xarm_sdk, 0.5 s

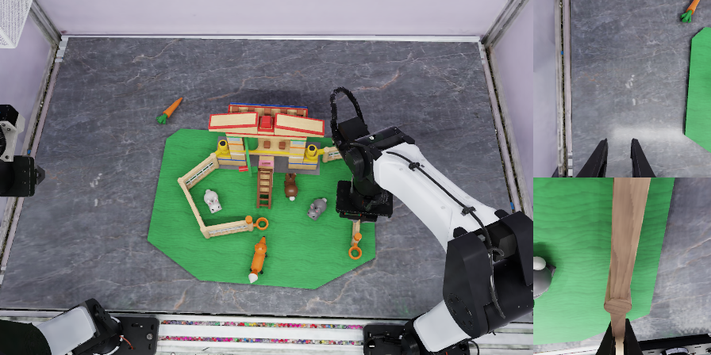R 240 -193 61, -15 -4 -99, -10 -99 5, 7. L 266 415 196, 41 -1 -91, 1 -100 1, 22. Camera -1 -28 863, 38 3 -93, 3 -100 -2
right.set_servo_cartesian([239.7, -193.3, 61.0, 177.0, 8.4, -6.3])
right.set_gripper_position(69)
left.set_servo_cartesian([266.2, 415.0, 196.2, 179.4, -24.3, 0.6])
left.set_gripper_position(199)

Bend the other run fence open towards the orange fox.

right.set_servo_cartesian([221.6, -160.1, 61.1, 179.4, 8.5, -48.7])
right.set_gripper_position(0)
left.set_servo_cartesian([266.3, 414.8, 196.3, 179.3, -24.3, 0.6])
left.set_gripper_position(207)
